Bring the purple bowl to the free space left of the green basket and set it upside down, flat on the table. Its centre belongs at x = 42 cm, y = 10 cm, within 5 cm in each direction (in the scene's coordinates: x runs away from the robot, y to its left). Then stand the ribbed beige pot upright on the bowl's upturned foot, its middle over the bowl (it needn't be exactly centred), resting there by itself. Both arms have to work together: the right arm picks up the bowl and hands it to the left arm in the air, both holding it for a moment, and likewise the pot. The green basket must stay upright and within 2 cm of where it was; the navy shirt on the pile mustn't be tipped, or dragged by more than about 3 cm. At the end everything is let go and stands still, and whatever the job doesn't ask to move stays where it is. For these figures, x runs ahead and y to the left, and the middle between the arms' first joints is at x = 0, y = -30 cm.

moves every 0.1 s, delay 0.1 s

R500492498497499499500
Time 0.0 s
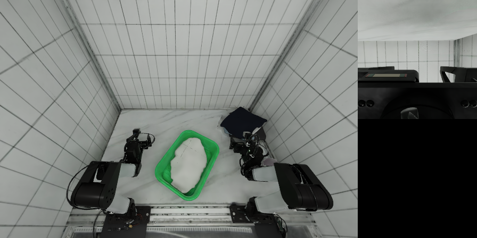C549 R596674359507519598400502507092 L438669362491525597400497492093

R500483496495497498500
R502466491490494495462
R505453489486491492462
R511467481480488490480
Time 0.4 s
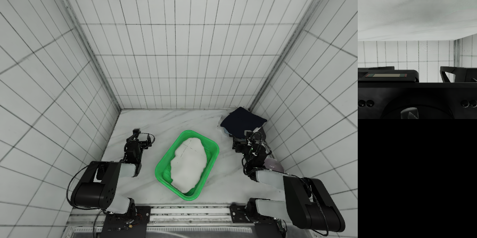C549 R596666357505523597400504504065 L438669362491525597400497492093

R514493471472486489500
R516522463465485489500
R514529459464483490500
R513520458468482490500
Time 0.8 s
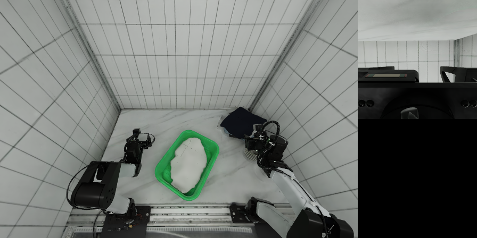C549 R605657351501540592401515495055 L438669362491525597400497492093

R512511457472481490500
R512507458473480490500
R512509458473480491500
R512510457472480492500
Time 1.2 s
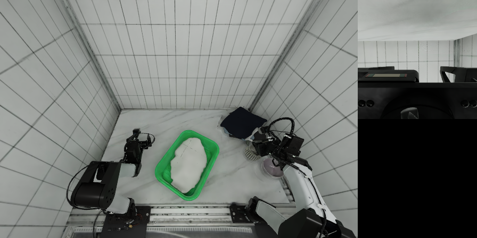C549 R614658340497563578405522478055 L438669362491525597400497492093

R511510455472480492500
R510507456473480493500
R509506458475482493500
R507505463479485495500
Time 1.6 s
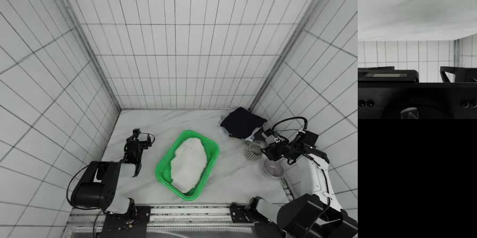C549 R621659331494580560412523459055 L438669362491525597400497492093

R505505466482487495500
R505504470484489496500
R505502474485491496500
R505501477487493497500
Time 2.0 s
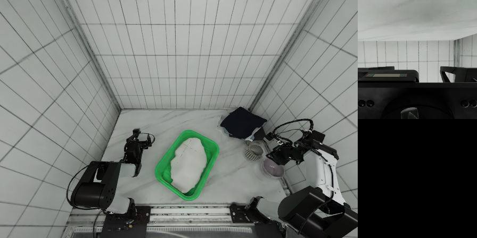C549 R625660324493588546418522446055 L438669362491525597400497492093

R504501479488494498500
R502501481490496499500
R501500483491496499500
R501500483491496499500
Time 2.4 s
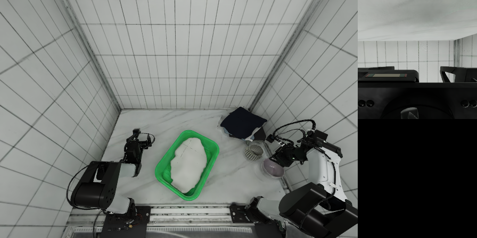C549 R627661320494592539422520441055 L438669362491525597400497492093

R503499483491496499500
R502499485492497500500
R500499487493498501500
R498499489494498501500
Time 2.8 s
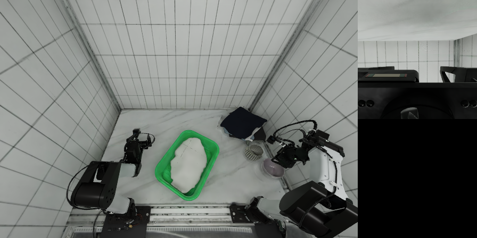C549 R628660318495593535424519438055 L438669362491525597400497492093

R497499490495499502500
R497499490496499502500
R497499491496500502500
R497499492496500502500
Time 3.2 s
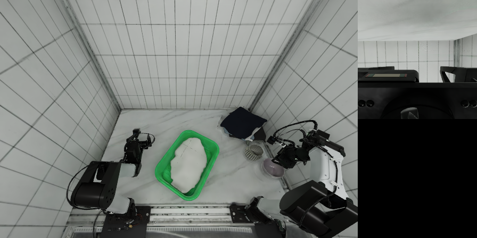C549 R629660317495594534424518437055 L438669362491525597400497492093

R497500495
R498501497
R499501498
hold
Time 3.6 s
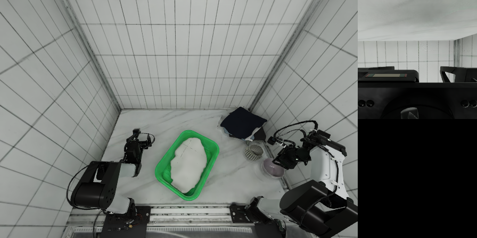C549 R628660316494595531424516437055 L438669362491525597400497492093

hold
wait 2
R501506497
R501512494
R500525486
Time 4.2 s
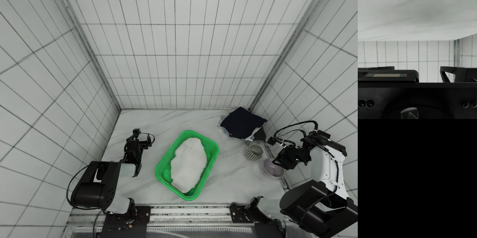C549 R628661315493595530424515437055 L438669362491525597400497492093

R499535481
R500531483
R501530486504498497500
R502532488505497497500
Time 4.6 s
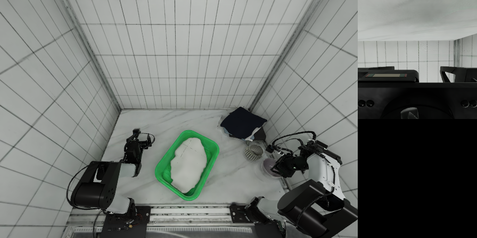C549 R628671309492596527423511438055 L438669362491525597400497492093

R501532489504497497500
R500530496504497498500
R500525503505497498500
R500523506505498498500
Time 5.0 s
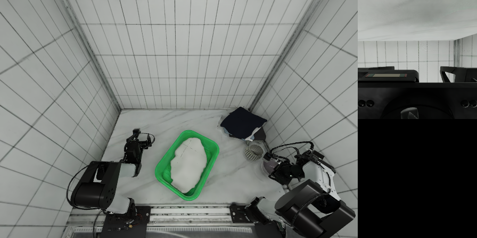C549 R629681304493596527424512437055 L438669362491525597400497492093

R500519505505499499500
R498517506504499500500
R497515507503499501500
R496515507
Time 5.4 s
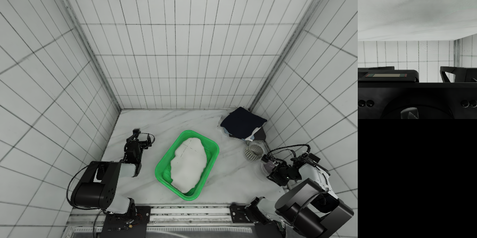C549 R629686304495596529424515436055 L438669362491525597400497492093

R495514507
R494514506
R493511505
R492511505
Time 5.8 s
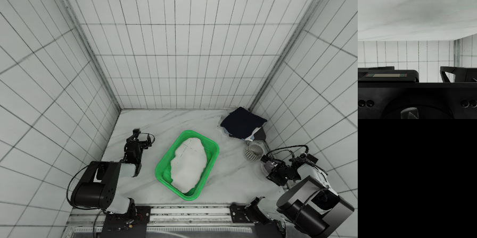C549 R630689305495595529424516436055 L438669362491525597400497492093

R491510504
R491509504
R491508503501500503500
R492506502501501503500
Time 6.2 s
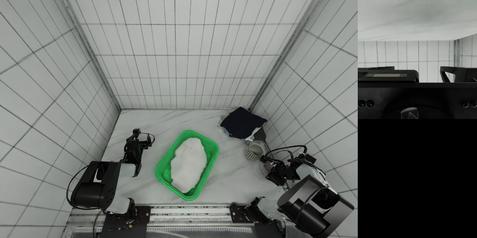C549 R630691306496595530425517436055 L438669362491525597400497492093

R491506502501501503500
R491506501501500503460
R491506501501500503460
R492504501501500503465
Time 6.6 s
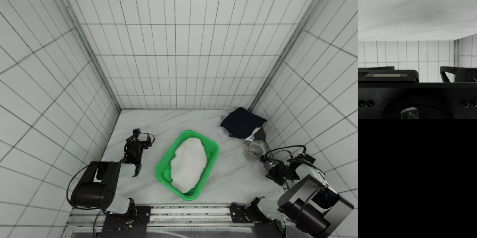C549 R630692306495595530425516436025 L438669362491525597400497492093

R495501502501500502484
R498500501501500501492
R498501501501500501492
R498501500501500501492
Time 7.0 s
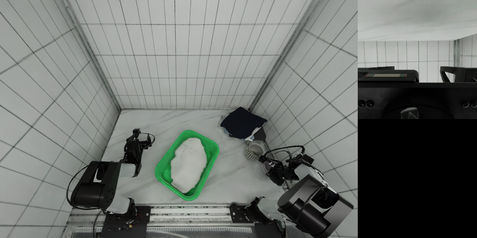C549 R629692306494595531424516437008 L438669362491525597400497492093

R498501500
R498501500
R498501500
R498500500
R498501500
R498501499
R498500499
R498500499
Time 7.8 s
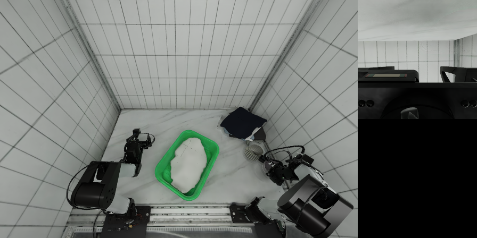C549 R629692307494595531424517437008 L438669362491525597400497492093

hold
R497493499501500498492
R496485498503500497492
R494470497506500493492
R497457498508500489492
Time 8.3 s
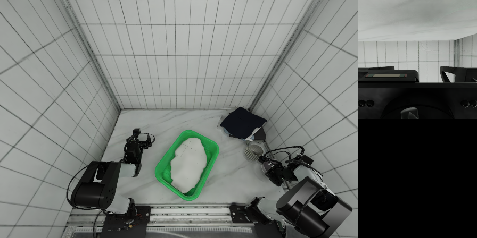C549 R627691306494594532424517437008 L438669362491525597400497492093

R499454500509500487492
R499456507509496486492
R501457514508493485492
R505461529508488482492
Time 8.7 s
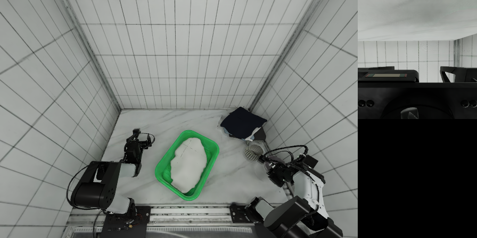C549 R623681305501592540428529437008 L438669362491525597400497492093

R511463541508485479492 L500499500
R512468547508485477492 L502493499500501501500
R515469551509485476492 L504487498499503501500
R518471543509490478492 L504485498500503501500
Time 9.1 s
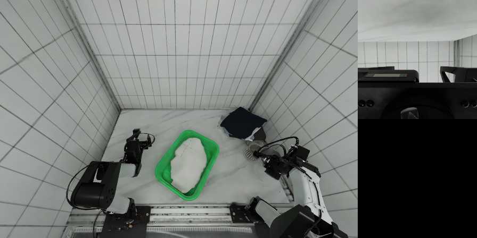C549 R619676315502590544444538426008 L438669362491526596400497492093

R516469545511491478492 L508473498500505502471
R512467548512490478492 L512468498499507503471
R511467547513490479492 L513467498498508503484
R508463550515490479492 L517467497497510504500
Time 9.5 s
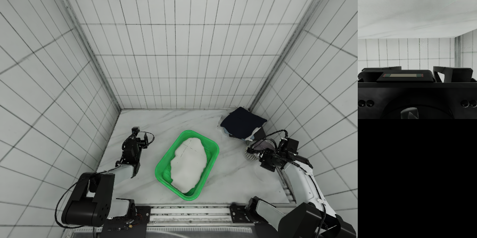C549 R616674324504588548460545420008 L439661360493525597400497494065

R506462552516490479492 L521474495494512505500
R502461553516490480492 L523479494493513506500
R499460554518491480492 L527479494494514506500
R497460554519491481492 L530480494493514506500
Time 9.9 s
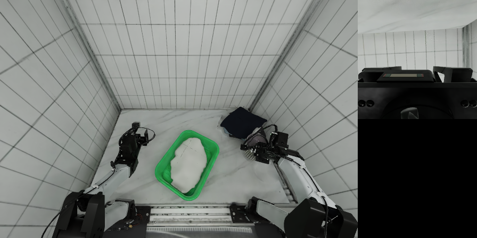C549 R611672334504585553477552418008 L443651359501526596400493502065

R493459555520491481492 L532481494493515507500
R490458555521492482492 L532479494494515507500
R487457555522492483492 L531479493495515507500
R485456555523493484492 L532480493495515507500
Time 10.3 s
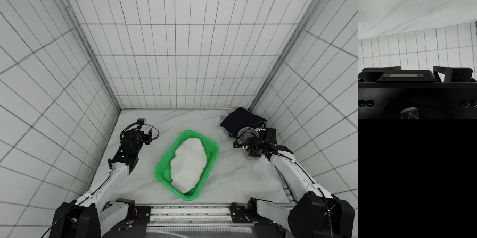C549 R603671344503581559494559419008 L452645359511532594402489516065

R494457547522496487492 L524485494496512505500
R491455545523497488492 L524483494497512505500
R486454545523496488492 L525482493497512505500
R478454548524495488492 L531476493497514505500
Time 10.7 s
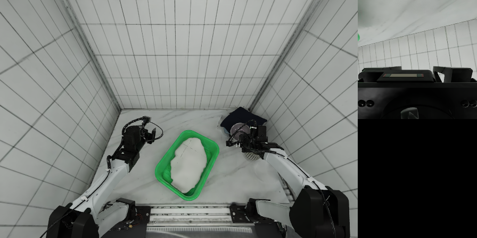C549 R595670351501576565507564424008 L459641357519538590405485527065

R484456543522497490492 L525478494498512504500
R484453541524498491492 L524481494498512504500
R481450541525498492493 L525485493496513505500
R473449543526496492492 L530483493495515506500
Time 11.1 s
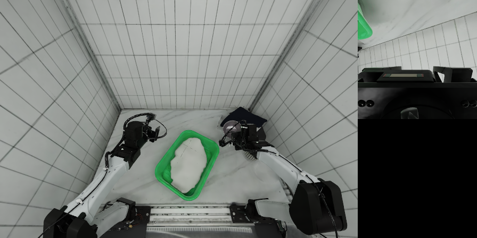C549 R585669357498572569518568429008 L466635356527540587409483536065

R479452539524498494493 L525485495497512505500
R478450537524498495492 L525487494496512505500
R476447536526499495492 L526488493495512506500
R468446537527498496492 L530484493495514506500
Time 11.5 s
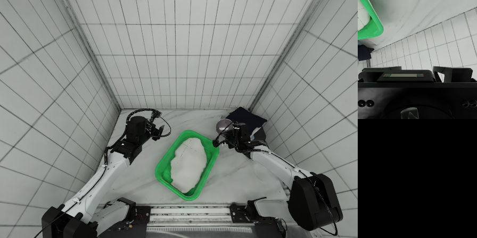C549 R575669361493568573528572436008 L473630355534544583414480547065

R474447534525499497492 L524486494497512504500
R475446532525500498493 L523487492496512504500
R472444531526500499492 L524488492495513505500
R465443531527499500493 L530483492495514506500
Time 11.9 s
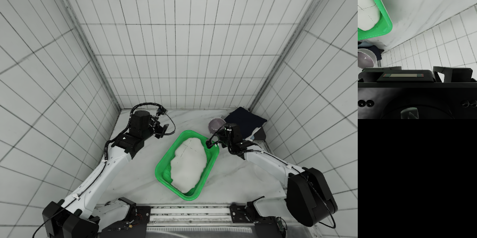C549 R563668363488563577536575444008 L480625355540549577420479556065

R471445529525500501493 L524487493497512504500
R472444526526500502493 L522493494497511504500
R470442524526501503493 L520498496496510504500
R464442523527500503492 L524495499496510504500
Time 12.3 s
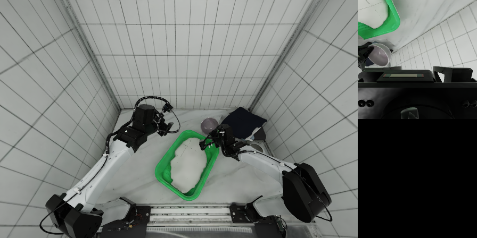C549 R552666364482557580541578453008 L487621354546553572426477564065

R470445521524501503493 L520494498498509503500
R471444520524501505493 L517498501499507502500
R469441518525502506493 L515503504499505501500
R462439516527501507493 L518505508499505501500
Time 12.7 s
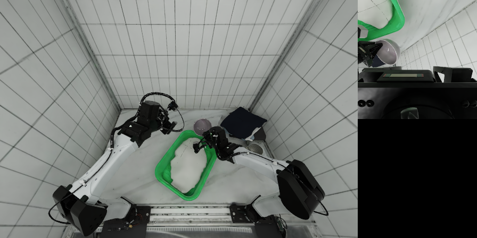C549 R541665363476553582546580462008 L492621355548556568431477568065

R468442516524502507493 L516503507500504500500
R469441514524502509493 L515501509501504499500
R471440514524503510493 L515498511503503499500
R471439513524503510493 L516498513504503498500
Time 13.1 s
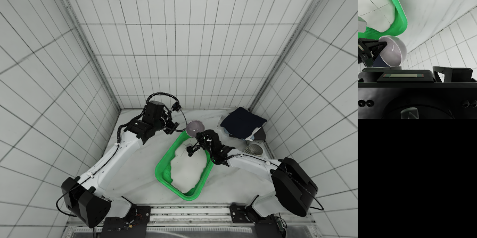C549 R530664361469547583549583471008 L495625357548559565432478570065

R471441511523503510493 L516497513504503498500
R481442514521505510493 L512493510504502498500
R486442516520506511493 L512493510504502498500
R488442516519506511493 L513493510504502498500
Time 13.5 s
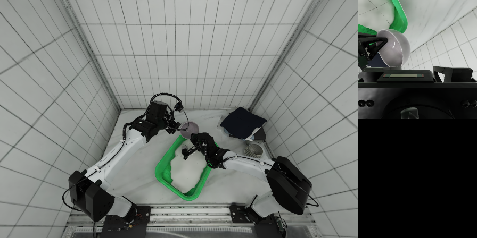C549 R521663358464542583550584479008 L497628360548560564433478571065

R487443515519506511493 L513493511504502498500
R487444514518506511493 L512494511504502498500
R489446514518506511493 L511493510504501498500
R491446515517506511493 L510492509504501498500
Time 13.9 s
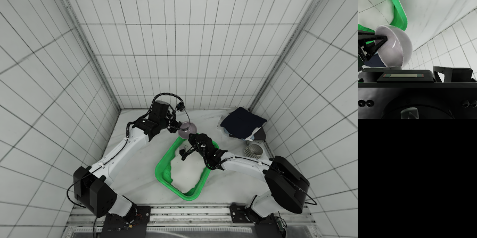C549 R518662357462540584550585482008 L499630362548560564433478571065

R494446516517507511493 L511491509504501498500
R496447516516507511493 L510492510504501498500
R497447517516508511493 L509492509504501498500
R498448517516508511493 L508492507504501498500
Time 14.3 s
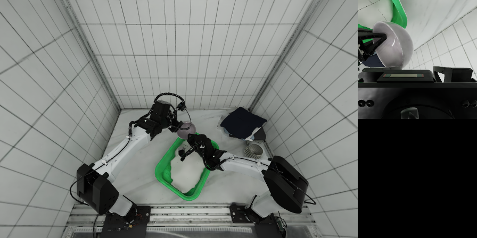C549 R516661357462538584549585484008 L500631364549560564433478571065

R498448517516508511493 L507490506504501498500
R497448516515507511493 L507490505504501498500
R497451515514506511493 L506491504504501498500
R499460511512505510493 L506492504503501499500
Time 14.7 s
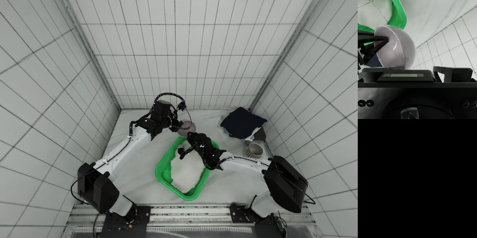C549 R516657359463533587547587486008 L501631364549559564433478571065

R501474506508504507493 L505493504503501499500
R502485503505502504493 L503494503
R500491501503501503493 L501497501
R500494500
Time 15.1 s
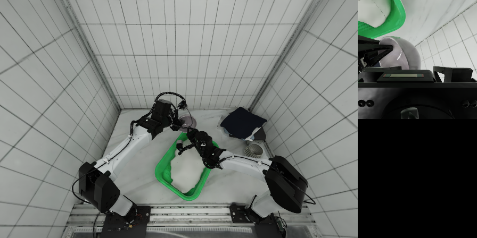C549 R516650361465524591541591492008 L502629365550557565434477571065

R500497499
R499499499
hold
hold
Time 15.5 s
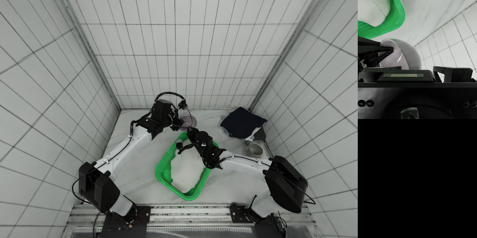C549 R516649361465522591540591493008 L502629365550556565434477571065

hold
L501501500
L503503500
L505505501
L506507502
L506510504
L504512504
L504512505
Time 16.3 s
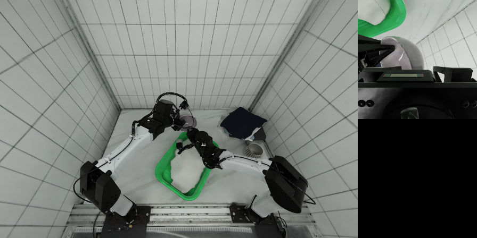C549 R516649361465522591540591493008 L504629365551555566434476572065

L504512505
L504512506
L504512506
L504512507
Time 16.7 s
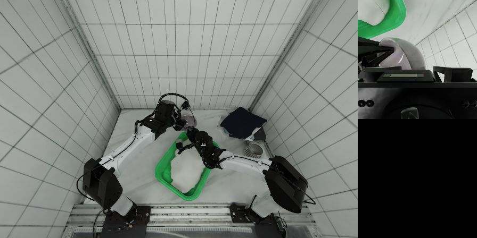C549 R516649361465522591540591493008 L506631367551556566434476572065

L505510507
L505508507
L505507507
L503503506
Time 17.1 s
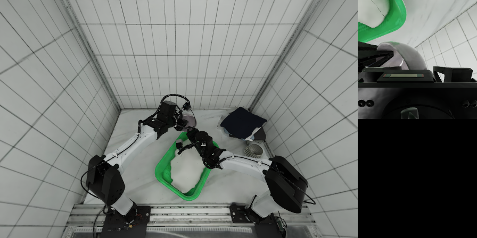C549 R515649361465522591540591493008 L507634369551557565435476572065

L503503506
L504504507
L505505508
L505507508
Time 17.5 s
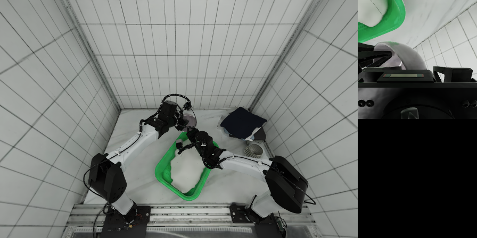C549 R516649361465523591540591493008 L508635370551556565435476572065

L504506506
L504506507
R498498499 L505507508
R498497499 L506508510
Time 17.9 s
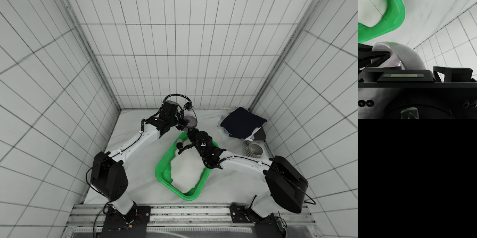C549 R517649362467524591540591491008 L509636371551557565435476572065

R497497499 L506509511
R496497498 L500500500500500500500
R495496498501497501493 L500500500
R495496498501497501493
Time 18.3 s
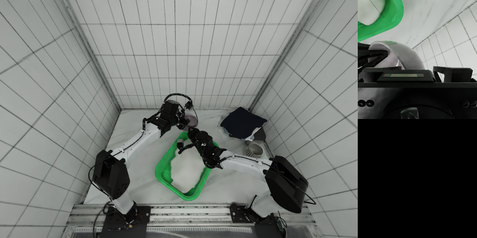C549 R517650362468524591541591490008 L510636373551556565435475572065

R495496498501497501493
R495496498501497501493 L500501499499500500460
R496496498 L500501499499500500460
R497496499 L499501499499500500460
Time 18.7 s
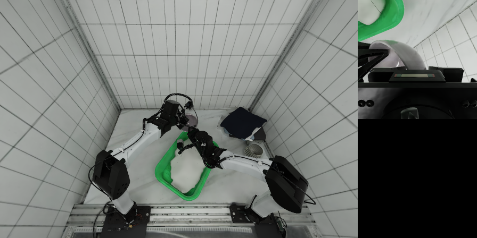C549 R517650362467524591541591491008 L510636372551556565435476572038

R497496499 L499502499500500500471
R497496499 L499503499500502501474
R497496499 L499503499500501501474
R497496499 L499503499500501501474
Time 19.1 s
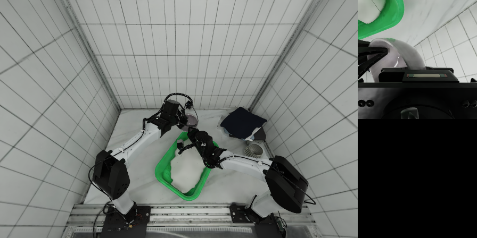C549 R517650362467525591541591491008 L510635373550556566434476571026

R497496499 L499503499
R497496499 L500503499
R498496499 L499503499
R498496499 L500503499
R498496499 L499503499
R498496499 L499503499
R498496499 L499503499
R498496499 L499503499
R498496499501499501537 L499503499
R498497500501499501537 L500503499
R500499500500501500525 L500503499
R506511504498505497500 L499503500
R507511504498505497500 L498503501
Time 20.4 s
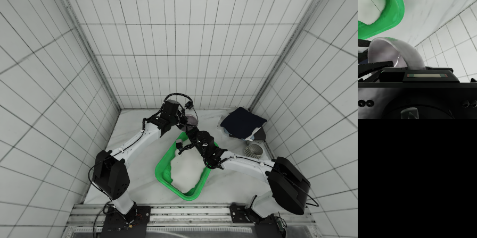C549 R514646360461521590538592495044 L511635372551556565435475572026

R506511504498505497500 L498503501
R508510499497506498500 L498503501
R510508494495507499500 L498503501
R516506483490510501500 L498503501
R522503473486513504500 L497501501
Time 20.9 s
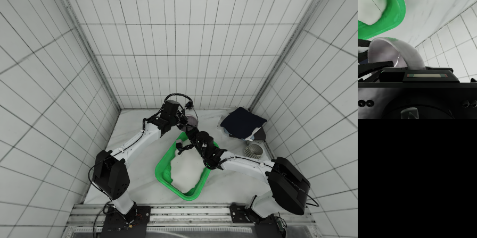C549 R515647360463522590538592493044 L511636372552556564436476573026

R537504481484516504500 L486501504503497503490
R548509495483518502500 L474504507506496507490
R543514505486516500500 L476504505506497508490
R548527515485516495500 L469498505508497508490
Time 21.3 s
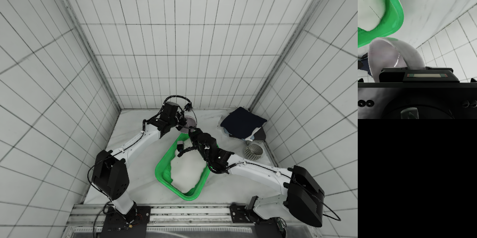C549 R519641353466526590528594483044 L507641372548559565435474571025

R554542522482516490500 L467485506512498508490
R560547525480516488500 L462482506514499509490
R550542518482513489500 L471476505514500506490
R548541515481512490500 L470475507515500506490
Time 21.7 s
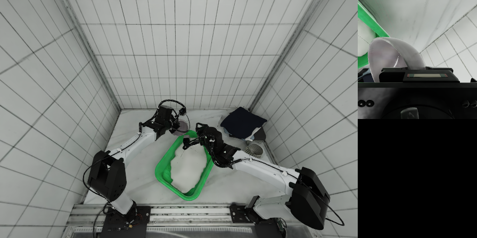C549 R530642359475532592524593474044 L496648374537562569437463568025

R551543513480512491500 L469476507516500507490
R559545515479513491500 L464480507516499509490
R551543510480512491500 L471478507515499507490
R550544506479511492500 L470477508515499507490
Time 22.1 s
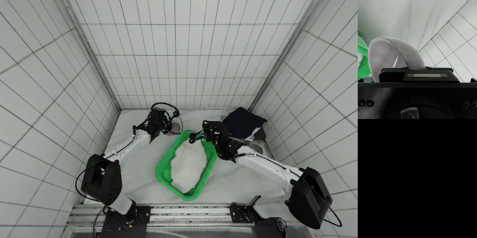C549 R541645365482539590522591465044 L484650375529561574440452564025

R552544504478512493500 L468477509517500508490
R561546505477513493500 L464478509517500510490
R554545502478512493500 L471477508515500508490
R552545498477512494500 L471475510516500508490
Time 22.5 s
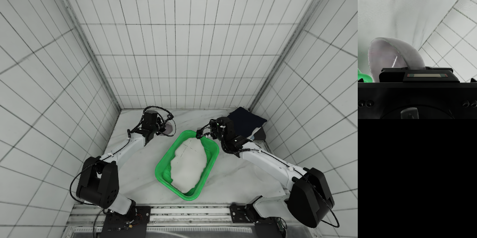C549 R552647369488546588519588457044 L473653376521558579444441558025

R553546495476512496500 L470476510517500508490
R561548495474514497500 L465478509518500510490
R554547492476513496500 L472476509516500508490
R551548488475513497500 L472474510517500509490
